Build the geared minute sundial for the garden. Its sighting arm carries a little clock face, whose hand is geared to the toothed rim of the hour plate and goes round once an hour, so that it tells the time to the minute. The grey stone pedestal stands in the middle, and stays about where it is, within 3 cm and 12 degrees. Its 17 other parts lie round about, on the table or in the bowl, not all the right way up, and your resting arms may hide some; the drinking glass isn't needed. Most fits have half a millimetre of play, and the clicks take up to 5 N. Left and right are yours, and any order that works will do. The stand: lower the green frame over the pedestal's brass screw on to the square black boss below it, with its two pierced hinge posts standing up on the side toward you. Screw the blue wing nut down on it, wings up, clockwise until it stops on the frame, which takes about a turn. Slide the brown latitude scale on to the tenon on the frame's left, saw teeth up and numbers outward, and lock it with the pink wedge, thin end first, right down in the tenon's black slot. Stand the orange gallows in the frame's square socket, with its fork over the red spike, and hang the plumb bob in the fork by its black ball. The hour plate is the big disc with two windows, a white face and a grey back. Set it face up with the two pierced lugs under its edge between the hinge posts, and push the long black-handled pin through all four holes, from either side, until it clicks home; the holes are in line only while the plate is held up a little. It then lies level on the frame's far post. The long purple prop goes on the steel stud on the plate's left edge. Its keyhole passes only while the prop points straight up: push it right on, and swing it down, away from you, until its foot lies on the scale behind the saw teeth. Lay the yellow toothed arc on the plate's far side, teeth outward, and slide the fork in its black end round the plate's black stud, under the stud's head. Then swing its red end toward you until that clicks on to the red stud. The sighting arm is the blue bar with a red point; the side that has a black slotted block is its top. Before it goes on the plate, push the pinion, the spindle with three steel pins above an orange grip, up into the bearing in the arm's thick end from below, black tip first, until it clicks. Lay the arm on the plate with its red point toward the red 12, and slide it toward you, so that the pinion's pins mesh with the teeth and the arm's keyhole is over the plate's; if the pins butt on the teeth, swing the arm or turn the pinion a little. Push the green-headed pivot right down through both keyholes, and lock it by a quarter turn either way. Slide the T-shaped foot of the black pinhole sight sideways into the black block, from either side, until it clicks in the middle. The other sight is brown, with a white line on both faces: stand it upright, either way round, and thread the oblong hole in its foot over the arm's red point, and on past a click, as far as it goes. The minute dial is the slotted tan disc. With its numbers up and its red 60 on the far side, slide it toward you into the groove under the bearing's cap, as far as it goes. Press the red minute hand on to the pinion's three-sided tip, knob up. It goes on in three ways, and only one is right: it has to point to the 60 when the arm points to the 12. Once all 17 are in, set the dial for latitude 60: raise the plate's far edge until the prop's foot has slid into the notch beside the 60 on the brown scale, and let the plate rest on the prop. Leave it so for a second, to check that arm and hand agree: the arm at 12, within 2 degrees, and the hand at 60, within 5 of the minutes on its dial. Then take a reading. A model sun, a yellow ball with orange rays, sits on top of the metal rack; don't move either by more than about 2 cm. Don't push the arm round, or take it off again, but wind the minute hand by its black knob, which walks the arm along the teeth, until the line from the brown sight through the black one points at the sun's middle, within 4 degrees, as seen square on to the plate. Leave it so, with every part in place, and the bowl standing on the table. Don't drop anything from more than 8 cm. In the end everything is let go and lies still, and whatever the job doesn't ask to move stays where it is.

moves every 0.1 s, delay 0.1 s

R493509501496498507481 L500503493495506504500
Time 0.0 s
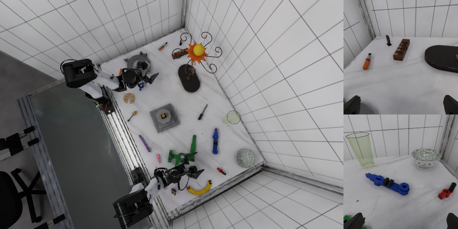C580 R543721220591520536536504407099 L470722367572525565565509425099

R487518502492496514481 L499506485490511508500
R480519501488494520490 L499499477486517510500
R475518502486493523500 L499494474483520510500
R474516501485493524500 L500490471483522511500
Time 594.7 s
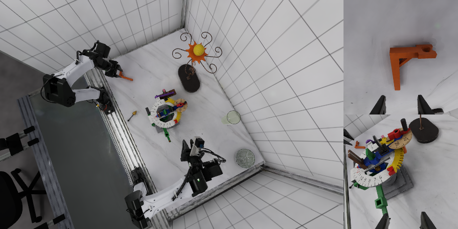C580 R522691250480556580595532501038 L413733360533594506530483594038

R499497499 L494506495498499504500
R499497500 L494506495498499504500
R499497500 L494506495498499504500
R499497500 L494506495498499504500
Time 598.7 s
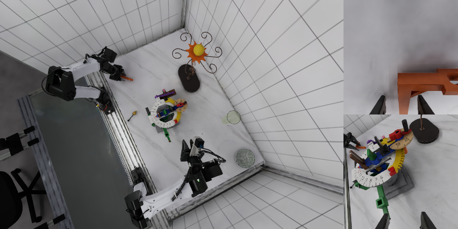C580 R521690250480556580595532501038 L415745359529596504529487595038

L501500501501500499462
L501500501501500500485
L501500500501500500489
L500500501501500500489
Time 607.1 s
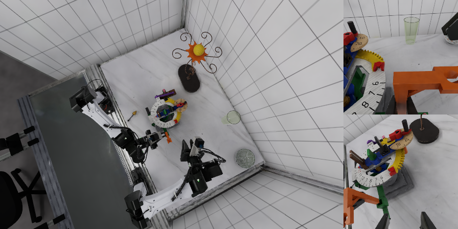C580 R521690250480556580595532501038 L493700258588531536537501407012

L501497499500498496490
L501496499500498496490
L502495499500498496490
L502495498500498497490
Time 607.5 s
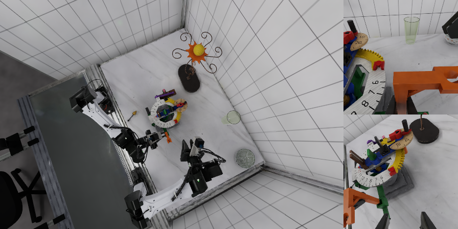C580 R521690250480556580595532501038 L493701259588531536537500407012

L501495499500498497490
L501495499500498497490
L501495499500498497490
L501495499500498497490
L501495499500498497490
L502496498500498497490
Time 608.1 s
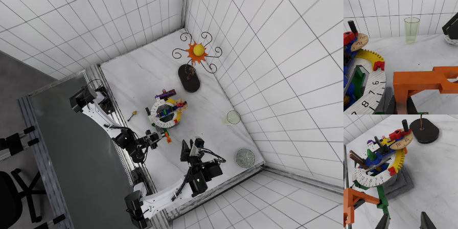C580 R521690250480556580595532501038 L493700259588530536538501407012

L502496498
L502496498
L502494498
L502494498
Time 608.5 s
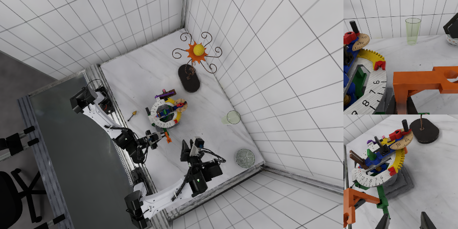C580 R521690250480556580595532501038 L493701259588529538539501408012

L502494498
L502494498
L502494498
L502494498
L502495498
L502495498
L501497498
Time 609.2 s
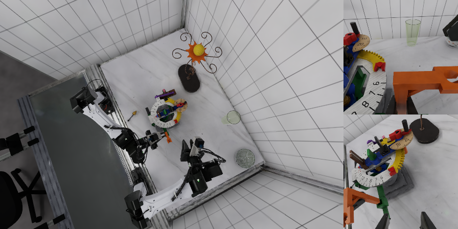C580 R521690250480556580595532501038 L493700259588528538539500408012

L501498499
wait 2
L501500499
L501501498501500499490
L501503498
L500505498
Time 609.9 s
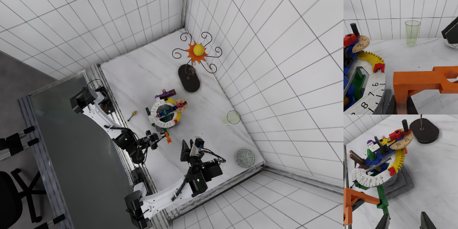C580 R521690250480556580595532501038 L494700258588527538539499408012

L500506499
L499507500
L499508500
L498509501
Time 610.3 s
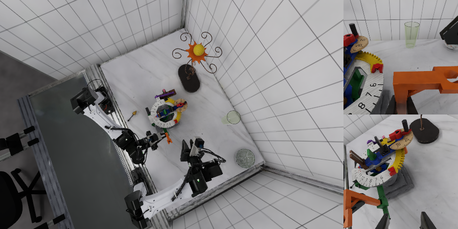C580 R521690250480556580595532501038 L494700258589527538539498408012

L498511501
L498513501
L498515501503500502490
L498517502503500502490
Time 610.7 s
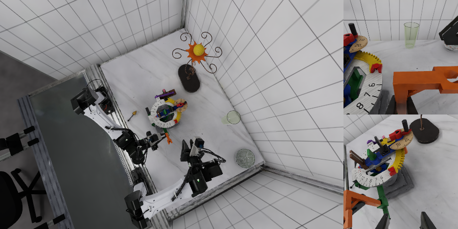C580 R521690250480556580595532501038 L494700257589526538540497408012

L497518502503501502490
L497517503502501502490
L498516502
L498517502502501503490
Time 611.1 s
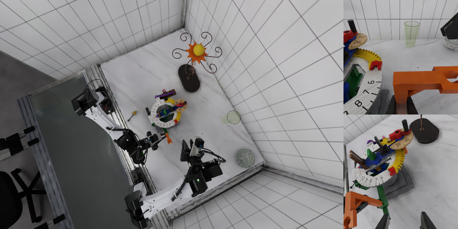C580 R521690250480556580595532501038 L494702257589525538540497408012

L498519502503501503490
L498520502503501504490
L498522502503501504490
L498523502503502505490
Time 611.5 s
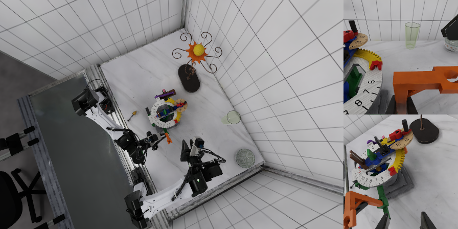C580 R521690250480556580595532501038 L494702257589524539541496409012

L497526502504502506490
L497529501505503508490
L496532501506504509490
L496535501507504511490
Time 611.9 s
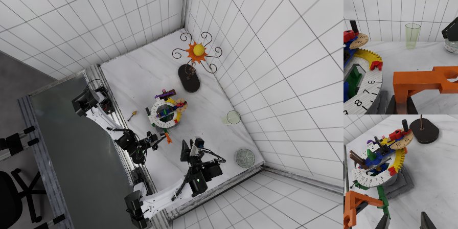C580 R521690250480556580595532501038 L494702257589523539541495409012

L496536501507505511490
L495539501508505512490
L495542501508505513490
L494545501509506515490
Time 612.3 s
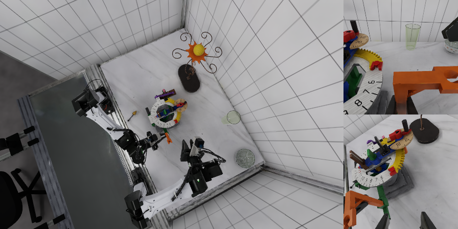C580 R521690250480556580595532501038 L494702257589523539541495409012

L494548501509506516490
L493549501509506516490
L493551501510507517490
L500500500500500500490
hold
L500502499
L500503499
L500493500
L500484500500501500490
L501491506502501505490
L502501512505502509490
L502494513504503509490
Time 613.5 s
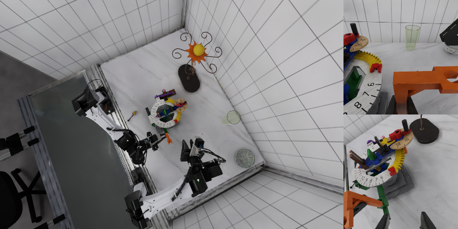C580 R521690250480556580595532501038 L494701257589524540541498409012

L502483511501504507490
L501483507498502503490
L498487504
L497495502498501500490
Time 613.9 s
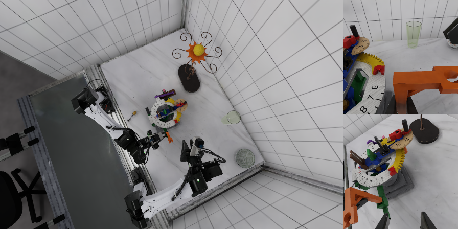C580 R521690250480556580595532501038 L495700259588527539540502408012

L497499501
L496501501
L496503500
L495505499500501501490
L495505499
L495505500
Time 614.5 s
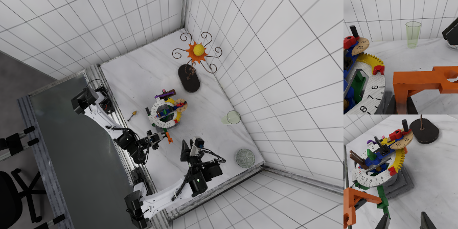C580 R521690250480556580595532501038 L495700258588527539540502408012

L496505502
L497505503
L497505503
L497505503
L497505503
L497505503
L497505503
L497504502
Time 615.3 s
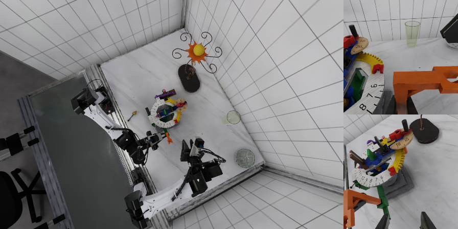C580 R521690250480556580595532501038 L494701258588527539539502408012

L498502502
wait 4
L499498500
L499498500
L500497500
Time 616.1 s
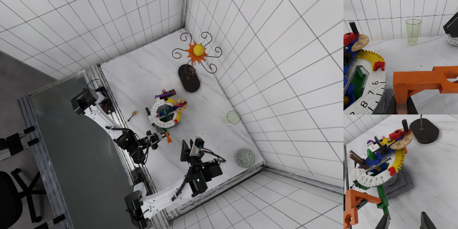C580 R521690250480556580595532501038 L494702259588528539540503408012

L500497500
L500497500
L500497500
L500497500
L499497500
L500497500
L500498500
L500498500
L500493499
L501488499
L503485502
L506480505498501500490
L507479506
L507479505497502499490
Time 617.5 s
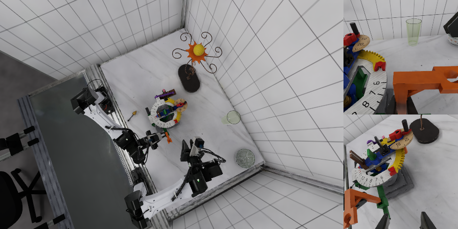C580 R521690250480556580595532501038 L494700259588528538539503408012

L505487503498500499490
L503494500
L501500498499500498490
L501502498
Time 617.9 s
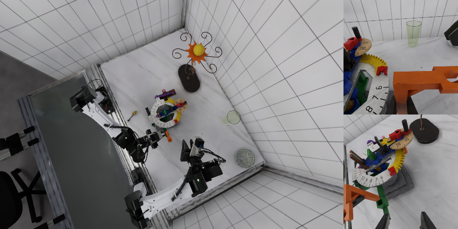C580 R521690250480556580595532501038 L494699260588528538539502408012

L501504498
L499507497
L498508496
L498508496
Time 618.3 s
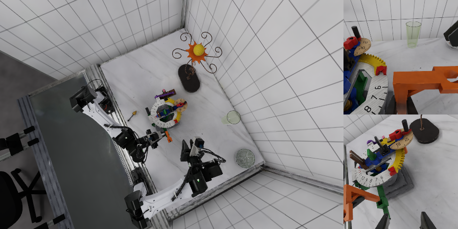C580 R521690250480556580595532501038 L494699259588528538539501408012

L499507498
L501507499
L501507500
L501507500
L501507500
L501507500
L501507500
L501507500
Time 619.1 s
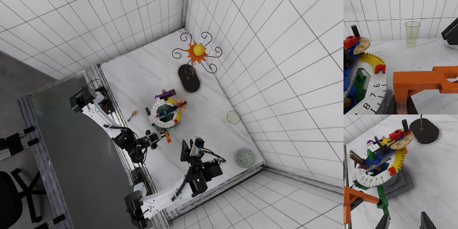C580 R521690250480556580595532501038 L493699259589527538539500408012

L501507499
L501505499
L500502499
hold
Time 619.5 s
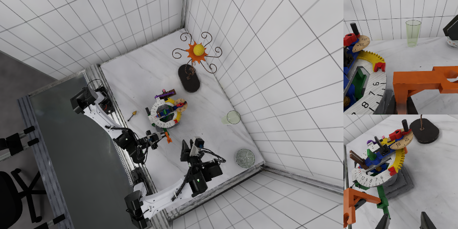C580 R521690250480556580595532501038 L494701259588527538539501408012

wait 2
L499501499
L499502498
L499503498
L500503498
L500504499
L500504499
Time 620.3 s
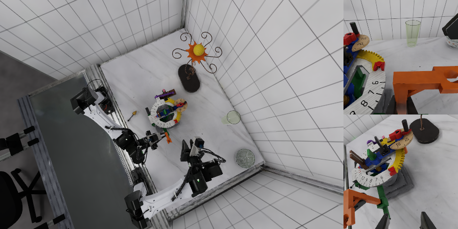C580 R521690250480556580595532501038 L493701258588527538540501408012

L500505500
L500506499
L501508500
L501508499
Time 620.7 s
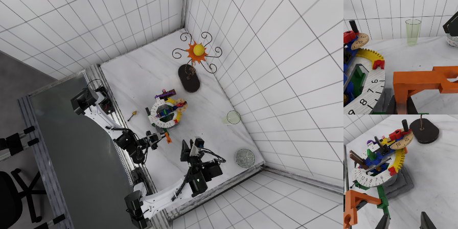C580 R521690250480556580595532501038 L493703258588527538540501408012

L501508499
L501509499
L501509500
L500508500
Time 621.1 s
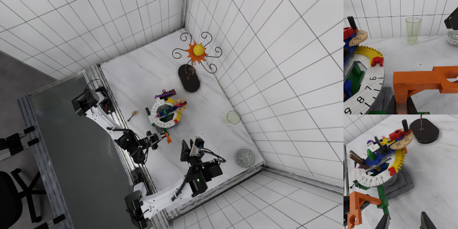C580 R521690250480556580595532501038 L493705258588527539540501408012

L500507500
L501506500
L501507500
L501507500
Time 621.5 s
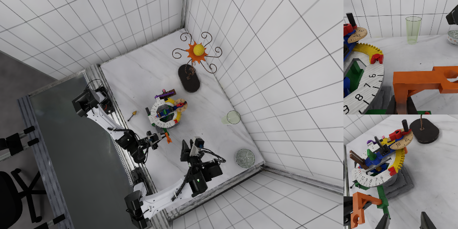C580 R521690250480556580595532501038 L493707258588527539540501408012

L500508500501501502490
L500509499502501503490
L499511499502501504490
L499514499503502505490
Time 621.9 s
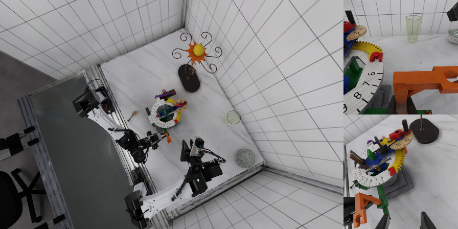C580 R521690250480556580595532501038 L493708258588527539540501408012

L499513500503502505490
L498516499503503506490
L498519499504503507490
L497522499505504508490
L497525499505504509490
L496526499505504510490
L496529499506505511490
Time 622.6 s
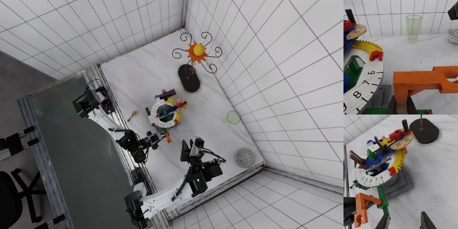C580 R521690250480556580595532501038 L493708258588527539540501408012

L495532499507505512490
L495535499507505513490
L494538500508506514490
L494538499508506514490
L493541500508506515490
L493544500509506516490
L492546500509507517490
L500500500500500500490
hold
L500503499
L500503499
L500501500
L500500500500500500490
L500500500500500500514
L500500500500500500510
L500500500500500500508
hold
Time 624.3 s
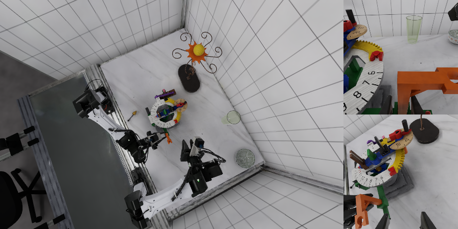C580 R521690250480556580595532501038 L493708258588526539540500409022

hold
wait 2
L488492496
L477483492
L467485489504507504500
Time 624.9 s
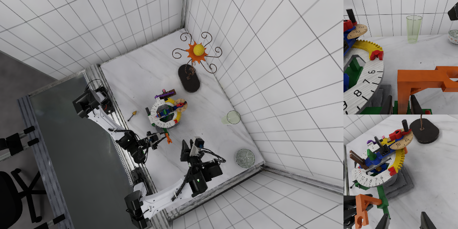C580 R521690250480556580595532501038 L491709257588527539540501408022

L463485490507513507500
L467483498508518508525
L473486501510521509525
L479491504511523510513
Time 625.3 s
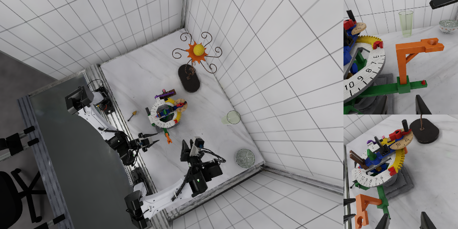C580 R521690250480556580595532501038 L478707256591531527524513404046

L482493504512525510500
L484495505513525510500
L486495508513525510500
L485497507513525511500
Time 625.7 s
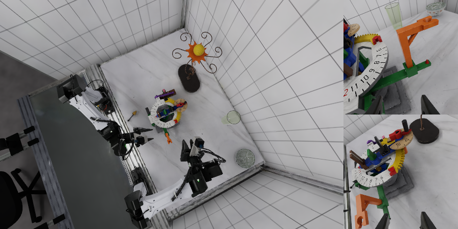C580 R521690250480556580595532501038 L472708259591538514503527404046

L485500509514524512500
L483502508514525512500
L481505508515526513500
L479506509515527513500
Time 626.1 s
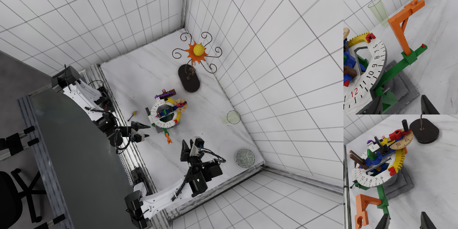C580 R521690250480556580595532501038 L467709263588547501480538410046

L479506509515527513500
L478506509515527513500
L478507509515527513500
L477508509514528513500
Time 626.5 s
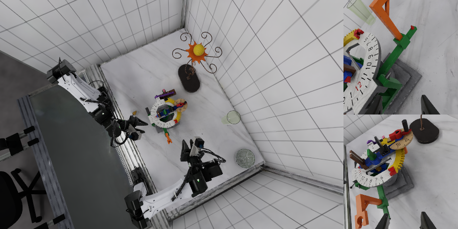C580 R521690250480556580595532501038 L462710267581558489457547423046

L477508510514528513500
L478503509513528512500
L479498506512528510500
L479497506511528510500
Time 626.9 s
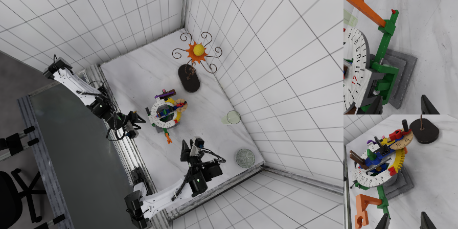C580 R521690250480556580595532501038 L457713272570570482435550442046

L480494506510527510500
L481493507510527509500
L480494507510527509500
L479498507510527510500
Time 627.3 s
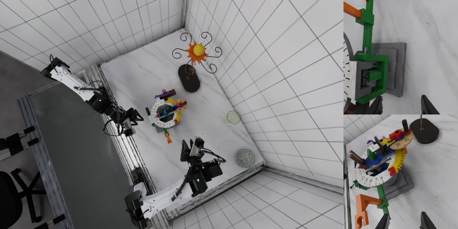C580 R521690250480556580595532501038 L453714277557579479420548464046

L479501508510527512500
L480501509510527511500
L480501509510527512500
L479501509510527511500
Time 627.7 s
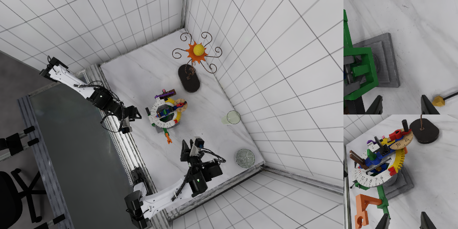C580 R521690250480556580595532501038 L448717282541589480409540492046

L480500509510527511500
L480501510509526511500
L481501511509526512500
L481502511509525512500
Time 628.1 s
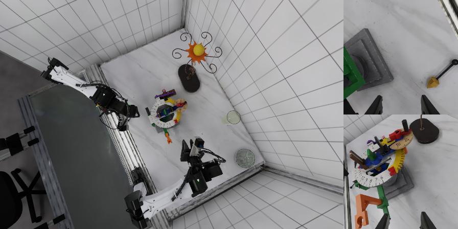C580 R521690250480556580595532501038 L445719287529594484406531513046

L482502511510525511500
L482503511510525511500
L482504513511525511500
L485506514512524511500
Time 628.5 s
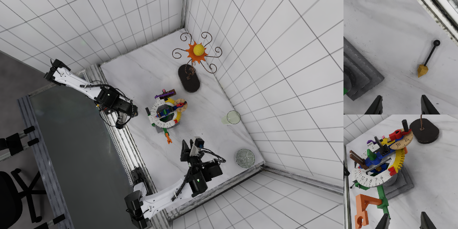C580 R521690250480556580595532501038 L441722290517598492409518537046

L487507514511524510500
L489511511509519509500
L490512507505515507500
L490513505503511506500
